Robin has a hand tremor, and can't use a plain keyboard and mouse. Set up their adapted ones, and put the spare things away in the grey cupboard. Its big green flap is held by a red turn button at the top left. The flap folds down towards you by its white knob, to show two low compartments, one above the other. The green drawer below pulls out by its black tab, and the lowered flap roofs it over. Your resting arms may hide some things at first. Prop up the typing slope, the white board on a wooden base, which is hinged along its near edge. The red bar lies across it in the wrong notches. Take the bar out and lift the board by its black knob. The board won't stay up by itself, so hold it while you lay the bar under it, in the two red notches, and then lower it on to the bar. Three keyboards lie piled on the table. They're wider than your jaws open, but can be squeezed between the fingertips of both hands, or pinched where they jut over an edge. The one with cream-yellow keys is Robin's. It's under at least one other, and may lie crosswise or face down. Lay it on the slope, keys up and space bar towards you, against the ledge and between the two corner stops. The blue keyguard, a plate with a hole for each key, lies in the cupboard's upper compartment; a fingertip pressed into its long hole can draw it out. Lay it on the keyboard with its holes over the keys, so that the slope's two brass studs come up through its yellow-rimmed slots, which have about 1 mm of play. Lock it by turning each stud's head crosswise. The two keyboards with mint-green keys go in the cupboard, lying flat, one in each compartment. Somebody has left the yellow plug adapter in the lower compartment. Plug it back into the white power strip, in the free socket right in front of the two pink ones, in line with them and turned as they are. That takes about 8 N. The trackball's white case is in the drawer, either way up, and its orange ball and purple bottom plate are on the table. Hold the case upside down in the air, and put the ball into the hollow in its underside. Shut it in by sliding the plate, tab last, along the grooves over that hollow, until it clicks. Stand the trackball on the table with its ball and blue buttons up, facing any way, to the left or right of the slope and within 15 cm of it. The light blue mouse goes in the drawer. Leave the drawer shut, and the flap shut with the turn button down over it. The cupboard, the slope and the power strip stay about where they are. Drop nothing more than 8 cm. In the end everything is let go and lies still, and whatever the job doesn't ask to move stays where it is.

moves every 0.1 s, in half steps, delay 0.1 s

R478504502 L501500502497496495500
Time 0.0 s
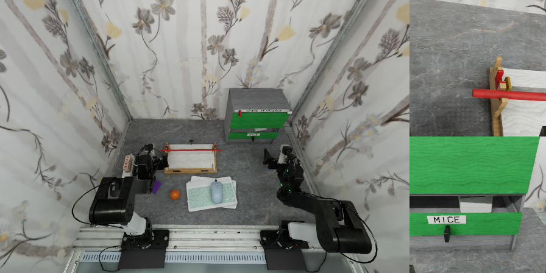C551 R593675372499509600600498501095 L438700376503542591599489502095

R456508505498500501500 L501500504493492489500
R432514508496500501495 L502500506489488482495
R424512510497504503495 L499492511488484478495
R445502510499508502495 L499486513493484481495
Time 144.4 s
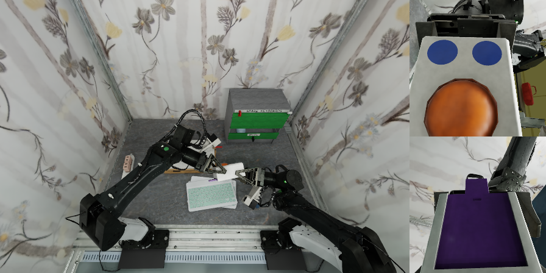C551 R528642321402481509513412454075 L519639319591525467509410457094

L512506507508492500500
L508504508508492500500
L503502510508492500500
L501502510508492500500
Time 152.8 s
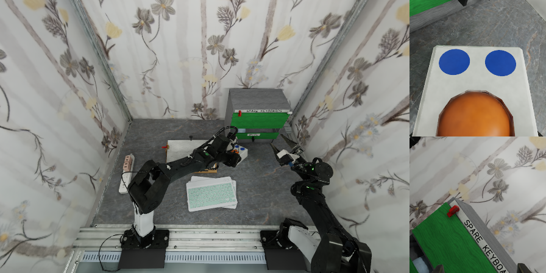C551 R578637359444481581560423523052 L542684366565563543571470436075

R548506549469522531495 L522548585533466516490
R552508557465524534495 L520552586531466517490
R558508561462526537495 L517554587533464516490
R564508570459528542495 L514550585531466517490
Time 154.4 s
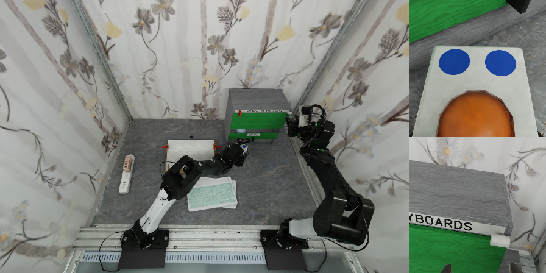C551 R607640396489518598599489513041 L552707385545556570585497448075

R519512516489512513500 L477554508502488506490
R516508514490510511500 L477550506502488506490
R514504515492510510500 L477546506502488506490
R513502517492510510500 L477544506502488506490
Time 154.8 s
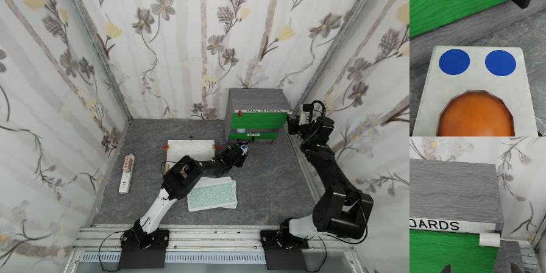C551 R609641398493522597599494509041 L552708385545556570585497448075

R515504517492510510500 L477544506502490506490
R514506515492508508500 L477544506502490506490
R509504510494506508500 L479542506500490506490
R505504505497504505500 L485528504499492504490
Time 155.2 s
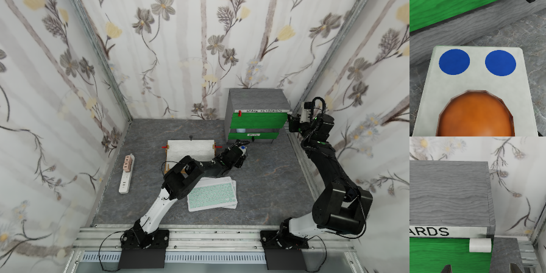C551 R611642401495525597600498505041 L550711385543556571586498449075

R505502503 L491508504
R505500503 L495496503
R505500503 L499496502
L500496500
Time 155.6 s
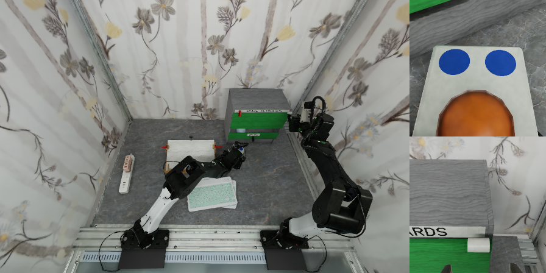C551 R612642401496526597600499505041 L549714386540557572587500451075

hold
hold
hold
hold
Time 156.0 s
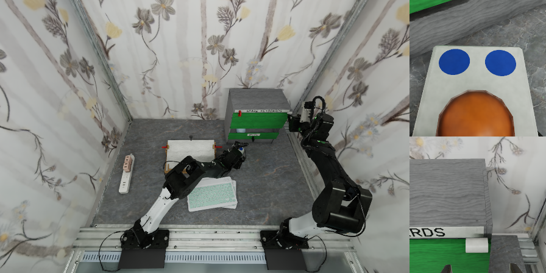C551 R612642401496526597600500504041 L549714386540557572588500452075

hold
hold
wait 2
L500496500500502500520
L500496500500502500520
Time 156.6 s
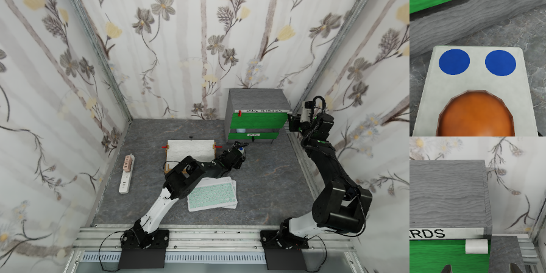C551 R612642401496526597600500504041 L549714386540556572588500452075

L500498500500502500518
L499502496
L498504494
L498504494
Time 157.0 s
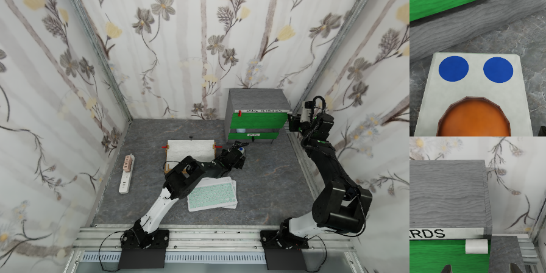C551 R612642401496526597600500504041 L549713386541555573588499452093

L497506495
L497506497
L497504497
L499504496
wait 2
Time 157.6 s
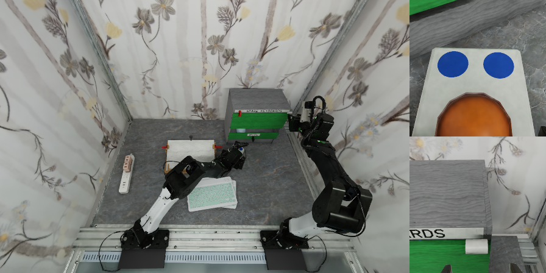C551 R612642401496526597600500504041 L549714386541556572587499452093

hold
hold
hold
hold
hold
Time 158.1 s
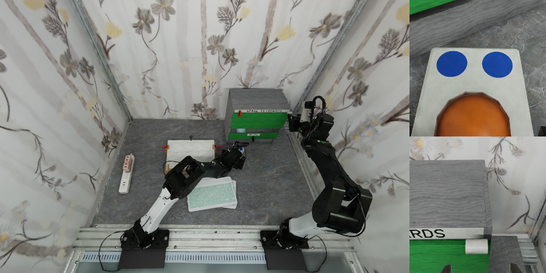C551 R612642401496526597600500504041 L549714385541556572587499451093

hold
L496480491
L489462480
L485444473
L485436473
L487440474506494498495
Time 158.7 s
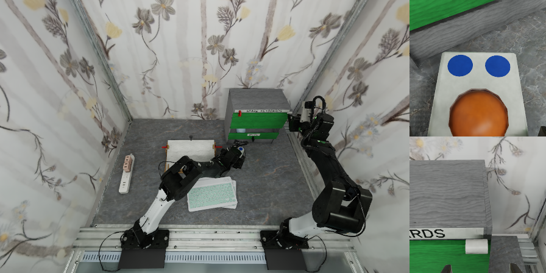C551 R612642401496526597600500504041 L547707384541556572587499451093

L487454474508488500495
L484454477512480499494
L483444482518474497494
L481452491516476498494
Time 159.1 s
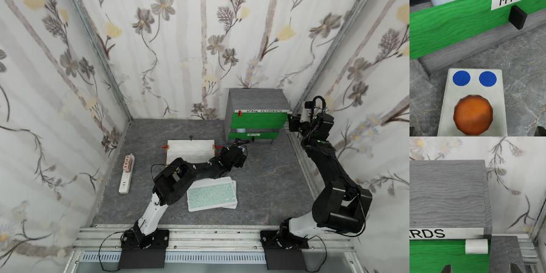C551 R612642401496526597600500504041 L546696380540551576588500453086

L484436500519474495494
L484428508521472494494
L486418510523468494494
L493404514527468491494
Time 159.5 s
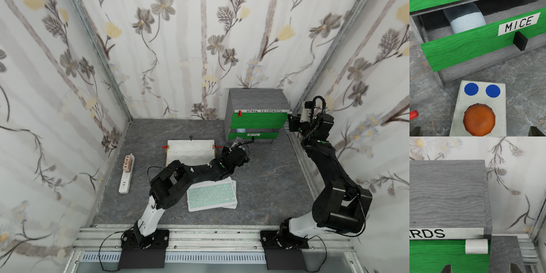C551 R612642401496526597600500504041 L545687378533544584592504461077

L499390519528468488494
L498388523528468488494
L495390528529468490494
L496396530529468492494
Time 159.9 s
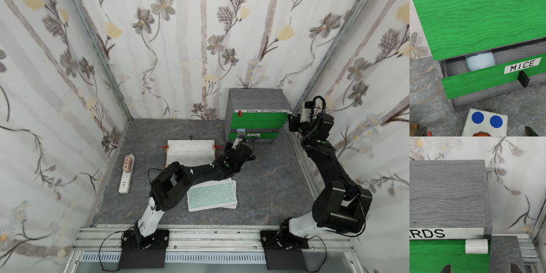C551 R612642401496526597600500504041 L546670381524529593597503475067

L498408532528468495494
L500424539526468497494
L505442550525468500494
L507470552519470503494
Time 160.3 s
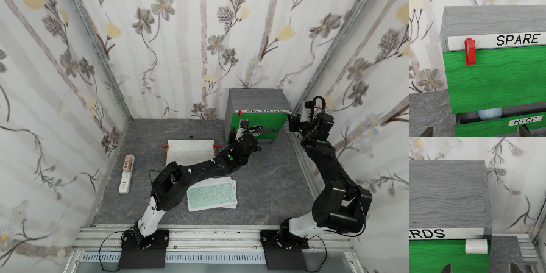C551 R612642401496526597600500504041 L546651386514514598599499486060

L506492554516472504494
L504500555514476505494
L501508551511480503494
L497516550509482504494
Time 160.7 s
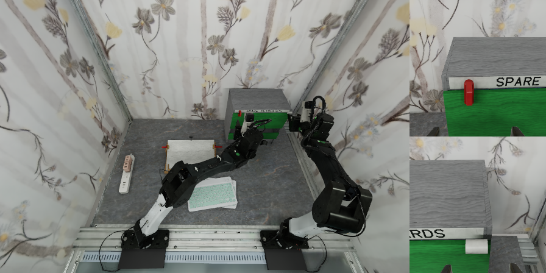C551 R612642401496526597600500504041 L549643392504503600600499496050

R497504513 L494528555505486503494
R496506524 L497536559503490503494
R498506523 L499540550499492504494
R495504526 L502544545497496505494
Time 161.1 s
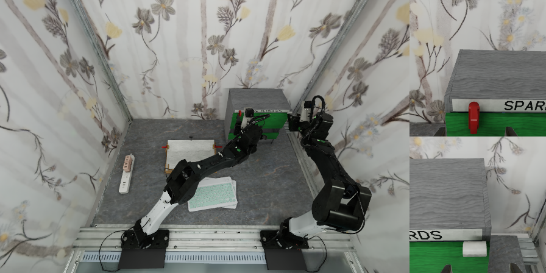C551 R612644403496527596600500504041 L548642398499499600600498501042

R493498527 L504542540497498505495
R493492527 L510542537497498505500
R494492524 L510546537496500507500
R495494522 L512552536494500508500
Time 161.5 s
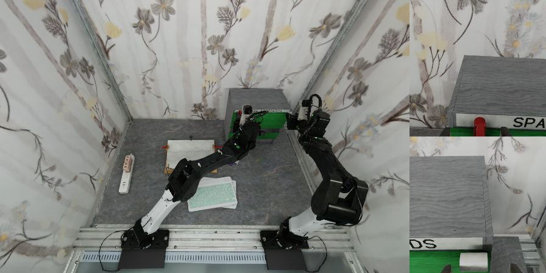C551 R612645407496527596600500504041 L546640402497498600600496503036

R493494522 L511554534494500510500
R493496522 L511552534494500508500
R492496517 L510554530494500508500
R494494510 L511550526494500508500
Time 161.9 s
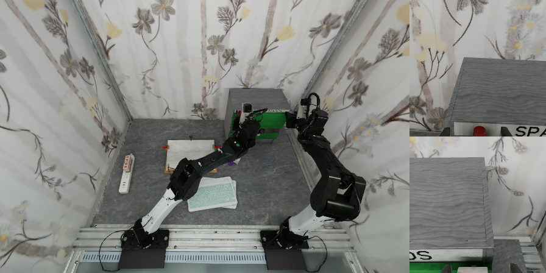C551 R612646410496527596600500504041 L546640404497498600600497503036

R495490505 L510546522494500508500
R495490505 L511546520494502508500
R495490505 L511548518494502508500
R495492503 L511550518494500508500
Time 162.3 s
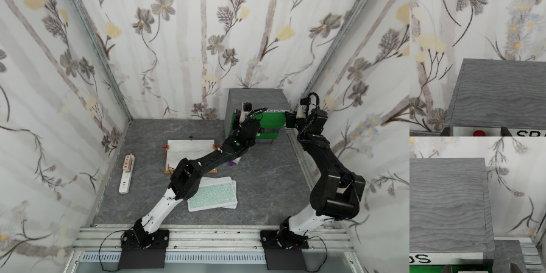C551 R612646410497527596600499504041 L546640405497498600600497503036

R495494503 L509550518496500507500
R497496503 L509548518495500505500
L509548518495500505500
L508544516495500505500
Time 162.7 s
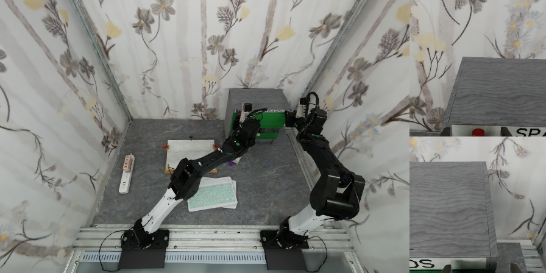C551 R612645411496526597600499504041 L547642405497499600600498503036

L505530511
L501510504
L500492500
L499488498
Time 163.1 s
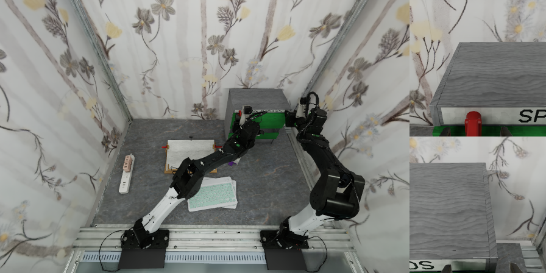C551 R612645411497526597600499504041 L548648407497501600600502503036

L498490499
L499496498
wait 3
L499498498500500500495
L498498499500500500495
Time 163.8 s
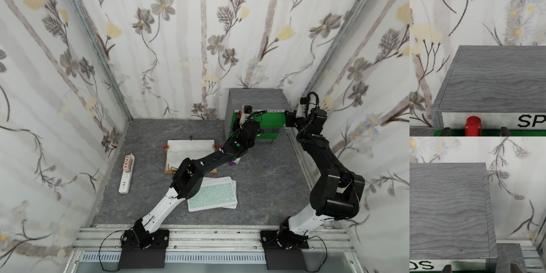C551 R612645411497526597600499504041 L548647407497501600600501503035

L498498499500500500494
L499498498500500500494
L499498498500500500494
L499498498500500500494
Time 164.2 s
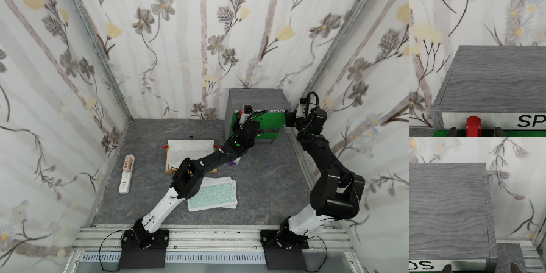C551 R612645411497526597600499504041 L548647407497501600600501503026

L499498498500500500494
L499498498500500500494
L498498499500500500494
L498498501500500500494
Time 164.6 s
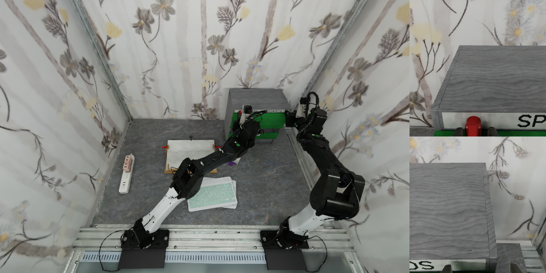C551 R612645411497526597600499504041 L548647407497501600600501503017

L498498499500500500494
L499494498501500498495
L502494499501500498495
L502494499501502498495
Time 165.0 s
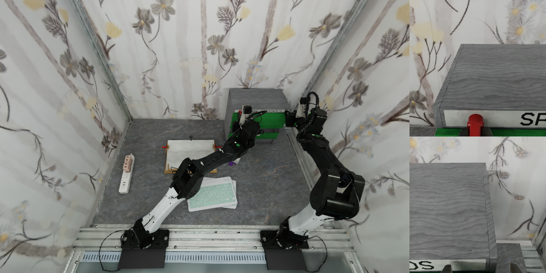C551 R612645411497526597600499504041 L547647407496501600600501504011

L502494499501502498495
L502494501501502498495
L502494501502502499495
L502494501501502498495
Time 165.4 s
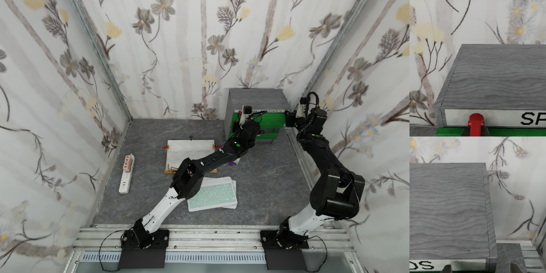C551 R612645411497526597600499504041 L547647407496501600600501504008

L502494501501502498507
L502494501
L502494501
L502496501
L502496501
L502496501
L502496501
L502494499
L502496499
L502496501
L502496501
L502496499
L502496499
L502496499499502535500
L502496499498500571500
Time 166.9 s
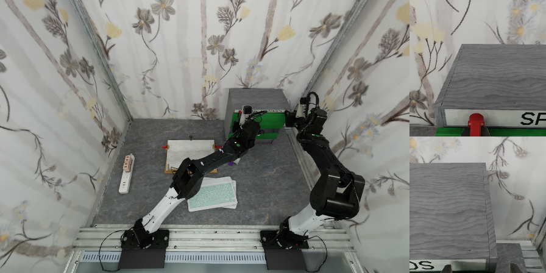C551 R612645411497526597600499504041 L547647407496501600600502504008

L502496499496500602500
L502496499497500621500
L504496501495500630500
L504496501496500633500
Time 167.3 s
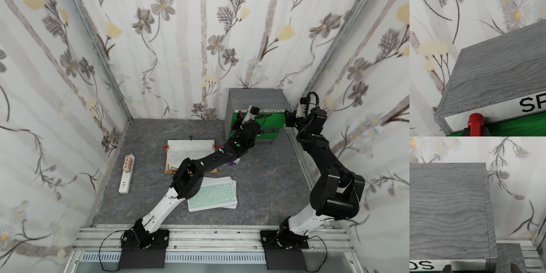C551 R612645411497526597600499504041 L547647407496501600590543504008

L504496501496500633500
L504496501494500636500
L506498500494500636500
L506498500494500636500
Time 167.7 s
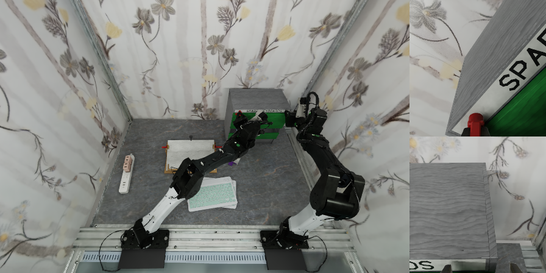C551 R612645411497526597600499504041 L546647407495501600548588502008

L506498500497502600500
L506500500498502563500
L506500500498504533500
L506500500501504518500
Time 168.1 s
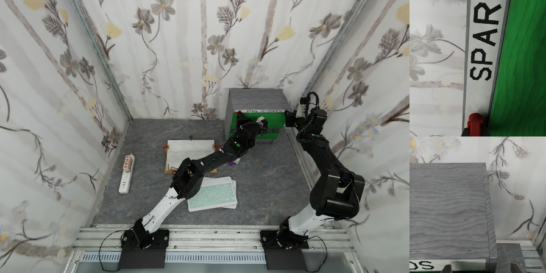C551 R612645411497526597600499504041 L546646407494501600506600499008

L506500500501504510500
L506500500500504508500
L506500500502504506500
L506500500
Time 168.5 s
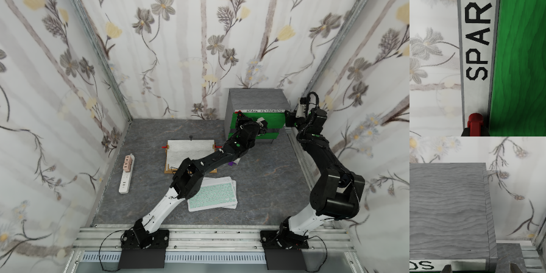C551 R612645411497526597600499504041 L546646407494501600501600499008

L506500500
L506500500
L506500500
L506500500
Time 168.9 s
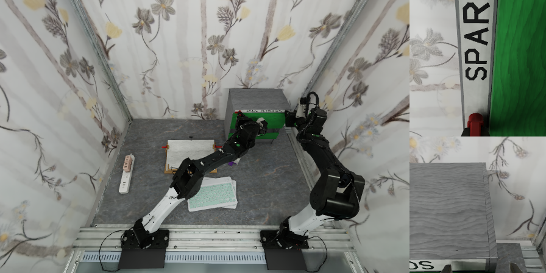C551 R612645411497526597600499504041 L546646407494501600500600499008

L506500500
R500502500500500500495 L506500500501504502528
R500502500500500500495 L506500500501504502528
R500500500500500500495 L500504500499500502517
R500500500500500500495 L490506501499492502500
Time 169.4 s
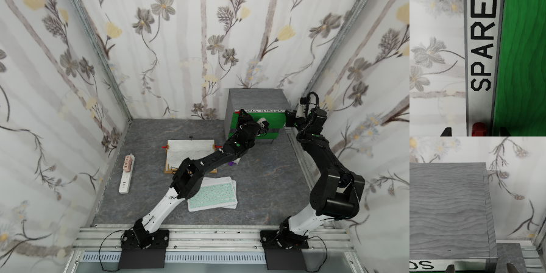C551 R612645411497526597600499504036 L549645407500500600501600500035

R500500500500500500495 L487508499499490502500
R500500500500500500495 L485508500499490502500
R500500500500500500495 L489508499499492502500
R500500500500500500495 L492508500499494502500
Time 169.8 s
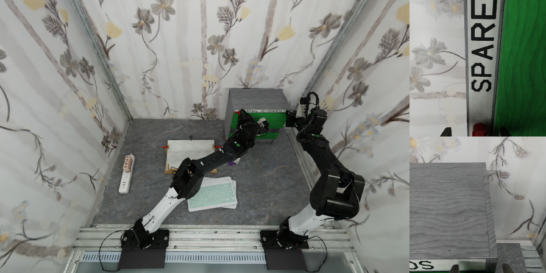C551 R612645411497526597600499504030 L549645407499500600500600500035

R500500500500500500495 L494506500
R500500500500500500495 L498506499
R500500500500500500495 L500506500
R502500499500500500495 L500506500
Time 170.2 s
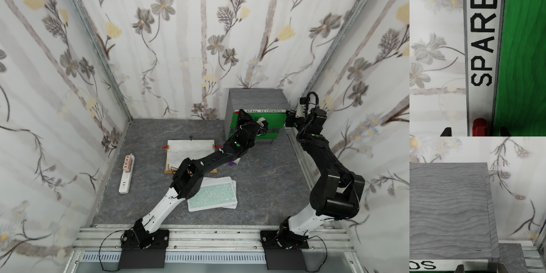C551 R611645411496526597600500504023 L547645407497500600500600500035

R504500499500502500495 L502506499
R506500498500502500495 L502506499
R504500499500502500495 L502506499
R504500499500502500495 L502504499
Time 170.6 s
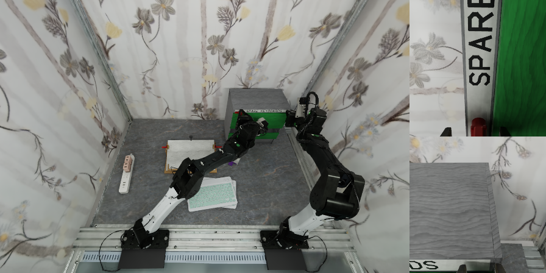C551 R611645411496526597600500505020 L547646407497500600500600500035

R502500499500502500508
hold
hold
hold
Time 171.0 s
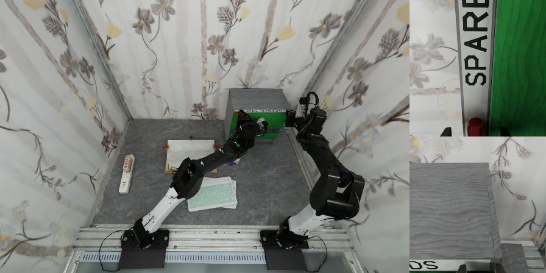C551 R611645411496526597600500505020 L547646407497500600499600500035

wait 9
L503500470
L507502440
L505494441
L501476442499496488500
L498478447495492483500
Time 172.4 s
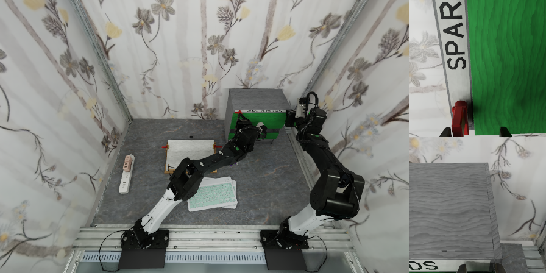C551 R611645411496526597600500504020 L547649402497502600496600497036

L478486446489484474500
L461492440484476471500
R503502495 L446498429478472464500
R503502489 L438506421473468462500
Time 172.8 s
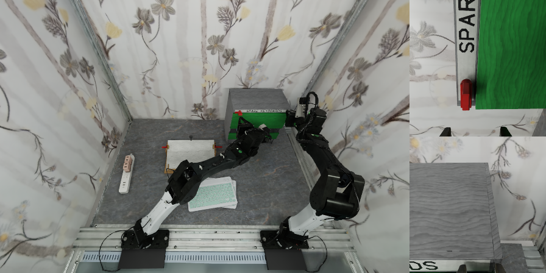C551 R611645411496526597600500504020 L545648395492509599506599492036

R501504489 L449506441480474470500
R502506477 L440506444480472470505
R503510466 L428512440479470468505
R504510468 L439506450483474474500
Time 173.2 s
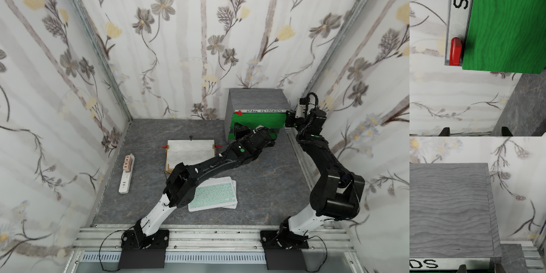C551 R611645410497525597600499504020 L539650386483523596522596481038

R504514460 L433506443482474472500
R504518451 L428510438480472470500
R503518456 L441514449482478478500
R504524451 L434512447480476472500
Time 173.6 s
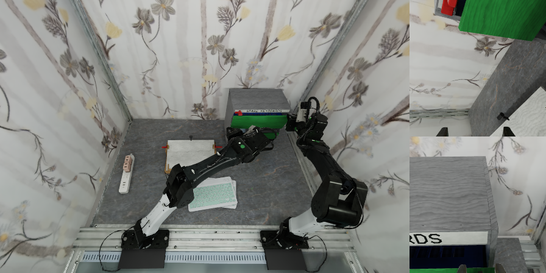C551 R611646404498525597600499503020 L530652379475535590537590476040

R505530447 L428516445477474469500
R504528453 L440508454481478474500
R503538450 L431504452480476470506
R503544450 L426510447477474469506
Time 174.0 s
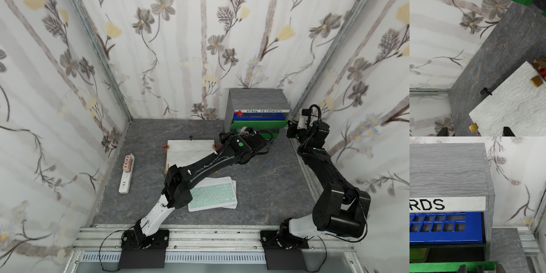C551 R611650397498525597600500502020 L522655373471547583551581472041

R503540456 L437510459481478476500
R503548456 L429514459479474475500
R503554458 L425522458476472471500
R503550464 L436524463478476479500
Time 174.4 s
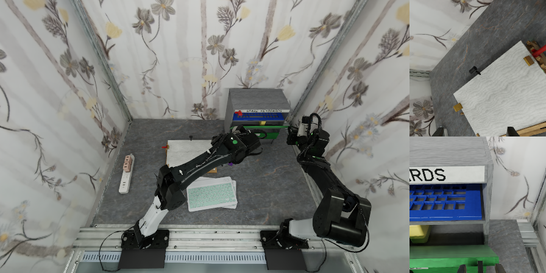C551 R612655391498525597600500502020 L514655367471559575565570471045

R503556466 L432520460477476475500
R503560470 L431520456476474471500
R504556474 L443520463479478476500
R503562479 L440516462478476473505
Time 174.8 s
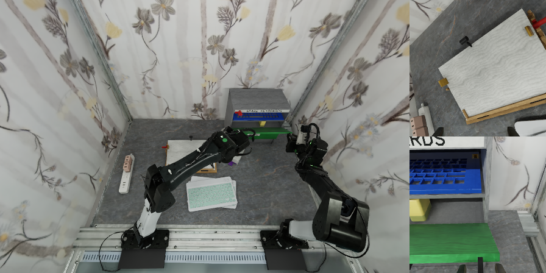C551 R612663385498525597600500503020 L504659361470571564576558471045

R504560482 L437520459476474471505
R503548487 L447522464478480479500
R502550491 L442520461477476475500
R503542495 L439522458476476471500
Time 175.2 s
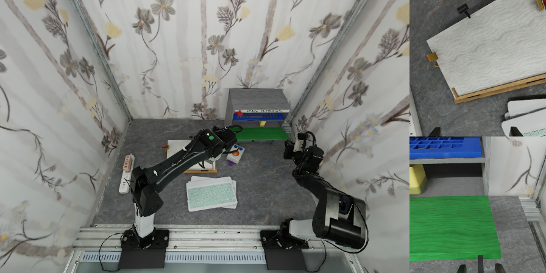C551 R612673382498528596600500502020 L495661356474580554586545475050

R501530498506496498500 L449522462478480479500
R502528499503496497500 L446518460477478475500
R502522499506496498500 L445520457476476471500
R502516499505496497500 L452524461478480479500
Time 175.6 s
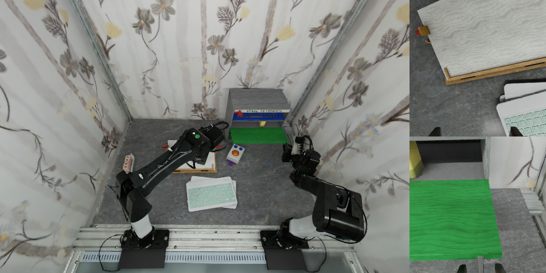C551 R612679382498528596600501502020 L486663351480588543593530481050

R502514499505496497500 L450520459477480477500
R502506499505496497500 L458518459477482475500
R502506499504496499500 L456522460475482478500
R502504499 L459518463478482479500
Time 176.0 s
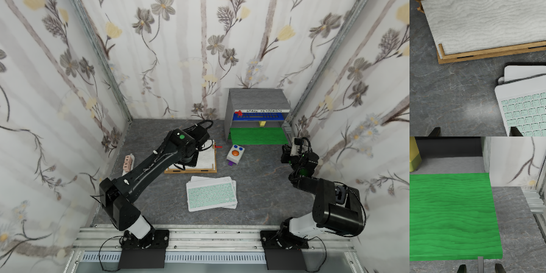C551 R612682382497527596600501503020 L478666346487594532598517489050

L470516464481486482500
R502498499503496497500 L475516467482490486500
R502498499503496497500 L478514473484490488500
L484510479487494491500
